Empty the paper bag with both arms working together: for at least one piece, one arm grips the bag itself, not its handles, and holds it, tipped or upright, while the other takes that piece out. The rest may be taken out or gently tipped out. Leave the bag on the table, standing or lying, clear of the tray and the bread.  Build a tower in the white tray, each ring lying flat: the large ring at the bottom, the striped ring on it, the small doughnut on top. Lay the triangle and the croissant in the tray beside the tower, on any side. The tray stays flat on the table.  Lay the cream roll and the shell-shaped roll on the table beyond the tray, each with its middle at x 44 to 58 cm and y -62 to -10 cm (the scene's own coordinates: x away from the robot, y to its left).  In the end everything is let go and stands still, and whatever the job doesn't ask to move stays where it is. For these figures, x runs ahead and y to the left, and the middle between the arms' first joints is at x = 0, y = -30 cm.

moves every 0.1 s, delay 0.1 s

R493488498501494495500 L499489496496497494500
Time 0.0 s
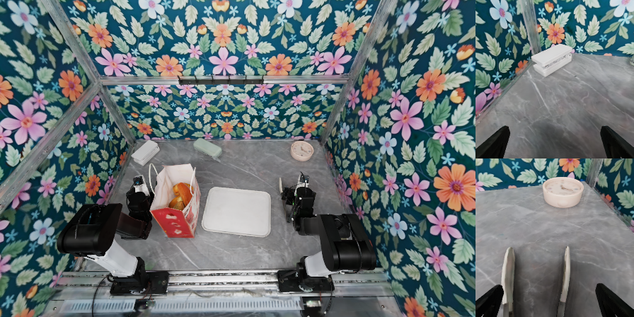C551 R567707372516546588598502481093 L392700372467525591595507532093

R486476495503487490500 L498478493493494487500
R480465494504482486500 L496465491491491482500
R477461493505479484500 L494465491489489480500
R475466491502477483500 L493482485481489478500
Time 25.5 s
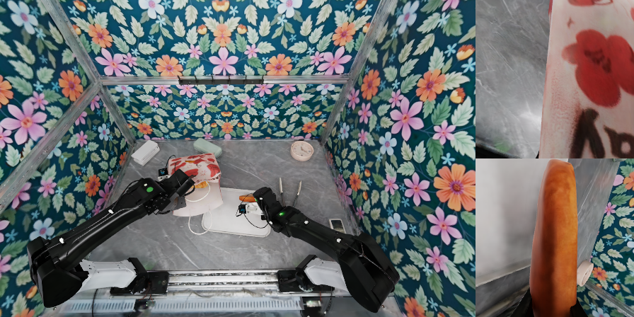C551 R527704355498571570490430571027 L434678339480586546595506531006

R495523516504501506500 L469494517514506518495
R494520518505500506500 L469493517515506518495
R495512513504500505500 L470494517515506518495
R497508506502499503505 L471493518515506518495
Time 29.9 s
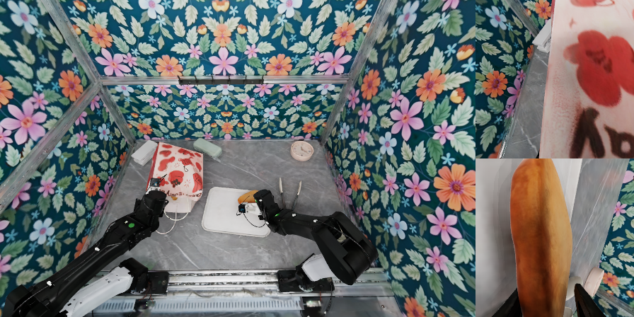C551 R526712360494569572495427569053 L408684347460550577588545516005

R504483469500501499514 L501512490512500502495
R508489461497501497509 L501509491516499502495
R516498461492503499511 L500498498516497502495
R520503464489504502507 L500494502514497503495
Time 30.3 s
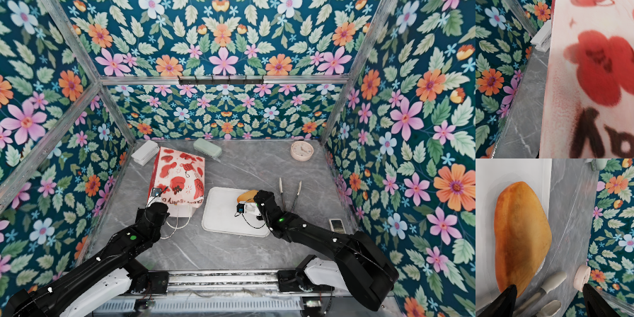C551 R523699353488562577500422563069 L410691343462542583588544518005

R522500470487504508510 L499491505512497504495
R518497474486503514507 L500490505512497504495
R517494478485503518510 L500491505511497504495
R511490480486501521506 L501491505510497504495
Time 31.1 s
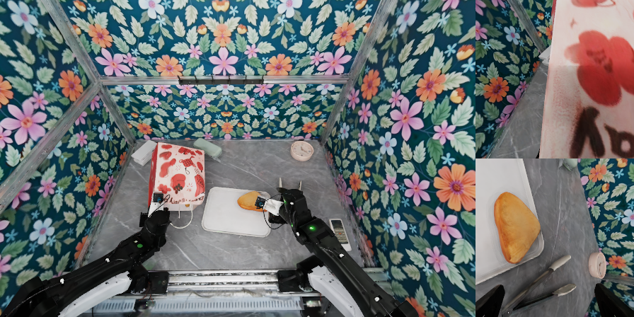C551 R536684346472562573536436568091 L410690345459525588586542528005

R510494480487496526500 L501494503509498504495
R510495480488495528500 L501495503509498504495
R510495480489494529500 L502495504508498504495
R509493481491492529500 L502495505507499504495
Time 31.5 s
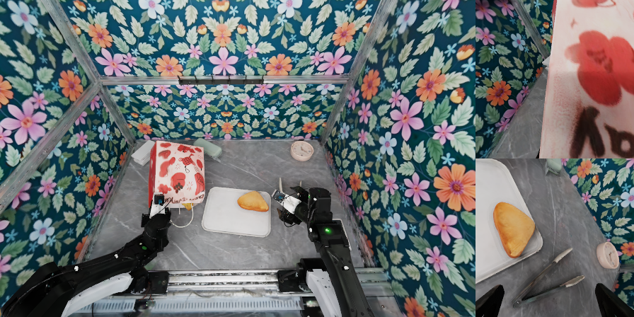C551 R547679344463558573557452567092 L411690346457516589585542533005

R508492481492490530500 L502494511507500504495
R506492481493489531500 L501496516506501504495
R505491480494489533500 L501495521506502503495
R504488480495490533500 L501494525506503502495
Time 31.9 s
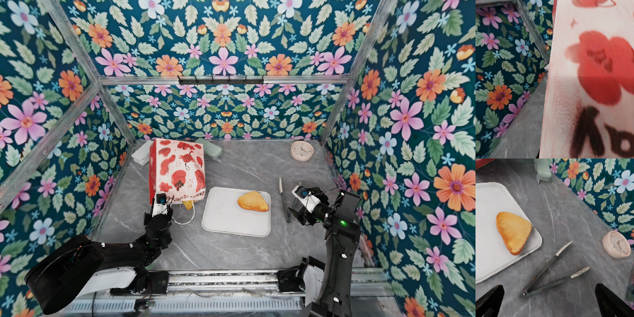C551 R557677342452553570568472567092 L410691350455510589584540537005

R505485480496492534500 L504494527504505503495
R505482481498494535500 L507494530504506504495
R495485483500494528500 L509493532504507504495
R485486486501495520500 L510494533504507503495
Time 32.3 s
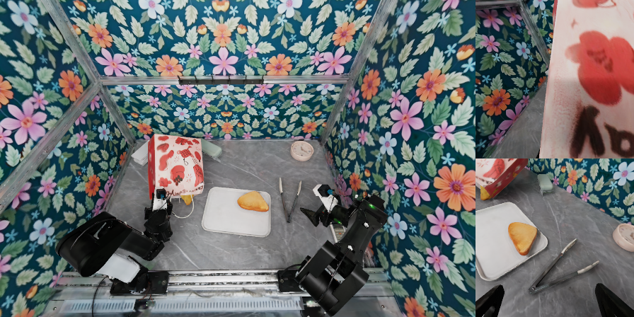C551 R567676340439543566572494570092 L409691357455507589583540539005

R478485489503496513500 L509494533504507502495
R483487493502498512500 L509494533504507502495
R486490495500499512500 L509494534504508501495
R488492496499500512500 L509494534504508501495
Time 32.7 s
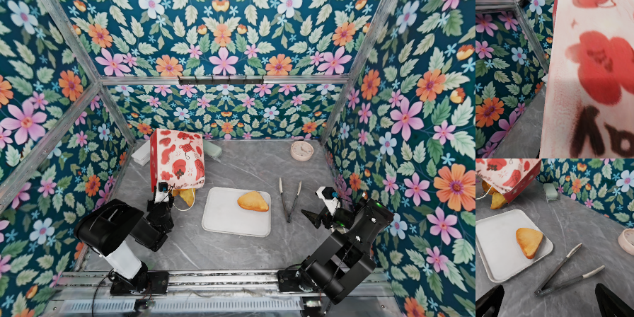C551 R564674338435539565569493572092 L409691366456505590583539539005

R490493496498500511500 L509494534504507501495
R492496496497500509500 L509494534504507501495
R494498497497500507500 L509495533503507502495
R496500497497500504500 L508496533503507502495
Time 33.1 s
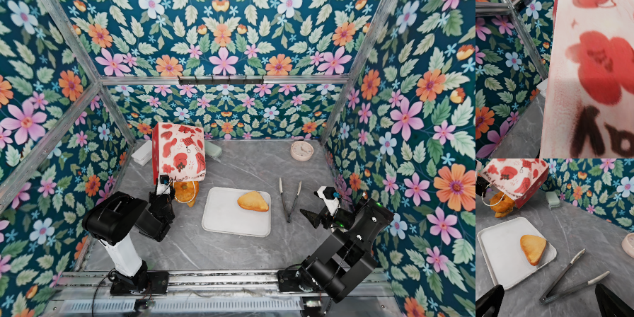C551 R562672337433535565569498572092 L409689375458502591585537538005

R497501498 L508499532502507502495
R498502499 L508502532502507503495
R499502499 L515502530502509503495
R500502499 L522501528502511503495
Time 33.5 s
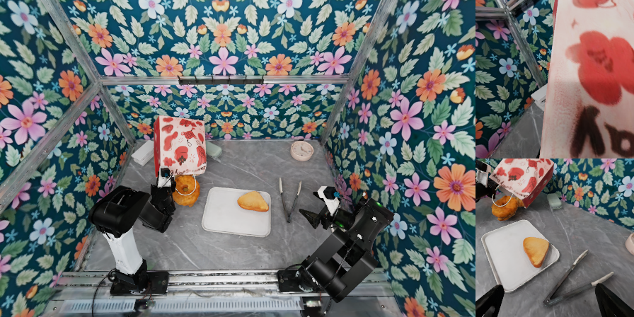C551 R562672337432534565569500572092 L409689384460499592586535537005

R500502499 L528497526503512503495
L530495525504512503495
L531497525503512504495
L533499524502512504495
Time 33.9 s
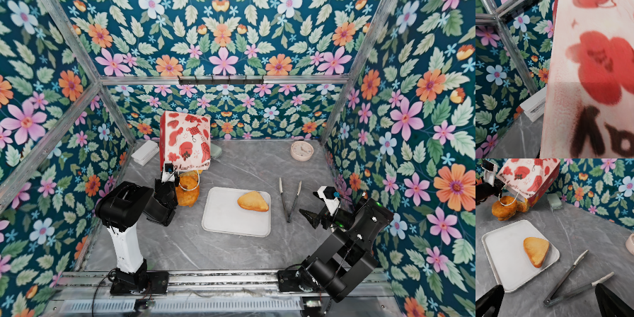C551 R562672337432534565569500572092 L414687391467495594589533533005

L528493517503510504495
L520488509503508505495
L514493505501506505495
L512490503502505505495
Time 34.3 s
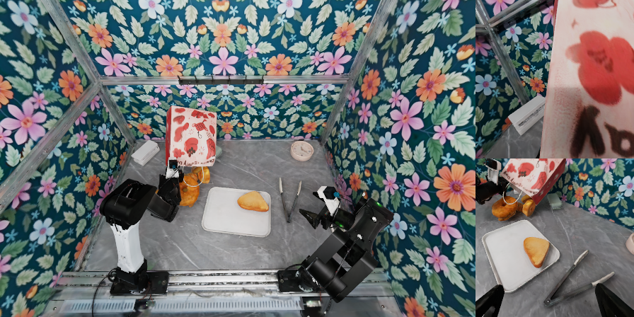C551 R562672337432534565569501572092 L418685394471491595590531530005

L512486502503504505495
L512483502503504505495
L512483502503504504495
L510482502504504504495
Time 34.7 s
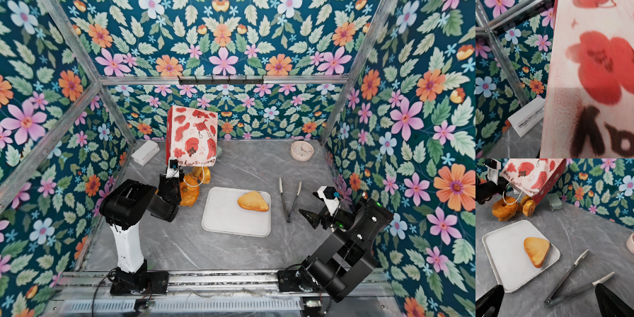C551 R562672337432534565569501572092 L419683394472490595590531530005

L510484502503504504495
L510485502503504505495
L510483502503504505495
L511483502503504505495
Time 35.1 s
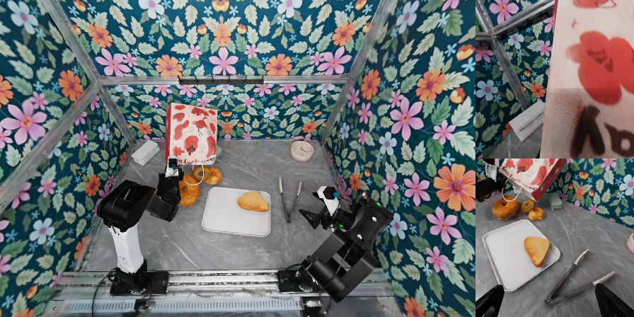C551 R562672337432534564569501572092 L419680393472488595590530531005

L511485502503504504495
L511489503502504504495
L511492503501503505495
L510493503501503505495
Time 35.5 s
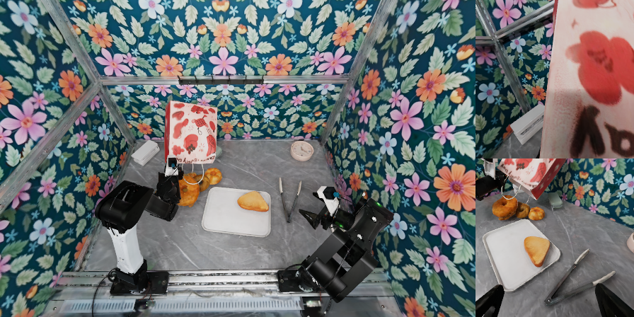C551 R562672337432535564569501572092 L419678393472486595590529531005

L510493503501503505495
L509493503501503504495
L508494503501503504495
L506496502501503503495
